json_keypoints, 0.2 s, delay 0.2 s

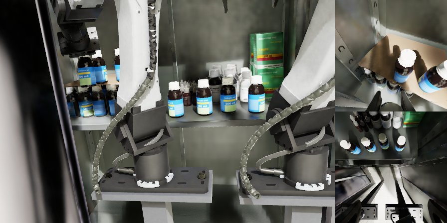R 196 -66 289, 46 0 -89, 2 -100 1, 93. L 325 390 215, 83 35 -43, 41 -91 6, 28. Camera -406 1 248, 94 20 -29, 18 -98 -10
{"right": {"points": [140.6, -66.3, 395.5, 194.5, -9.4, 288.6, 196.8, -122.6, 289.3]}, "left": {"points": [224.6, 347.9, 266.6, 334.3, 367.7, 216.2, 314.7, 411.5, 213.4]}}

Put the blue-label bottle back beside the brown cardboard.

{"right": {"points": [140.6, -66.4, 395.6, 194.5, -9.5, 288.5, 196.8, -122.6, 289.4]}, "left": {"points": [229.0, 356.8, 281.2, 337.4, 390.0, 237.8, 321.1, 422.6, 237.4]}}
